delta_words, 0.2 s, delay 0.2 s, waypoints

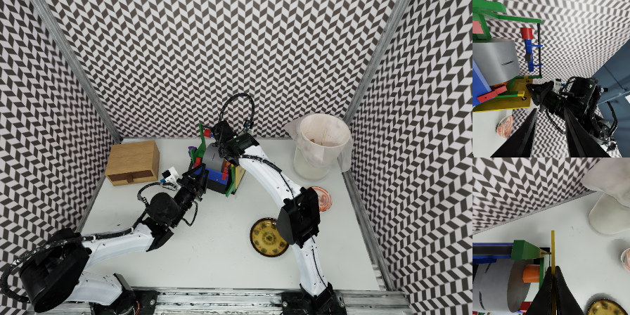R 25 668 569, 24 73 64, 93 2 -37, 4. L -114 613 447, 49 -16 86, -11 -99 -12, 40. Camera 887, -1 78 63, 100 1 0

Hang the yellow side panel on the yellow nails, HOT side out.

R right 4 cw 1 tipright 1 close 4 L left 1 away 1 tipaway 0 open 1
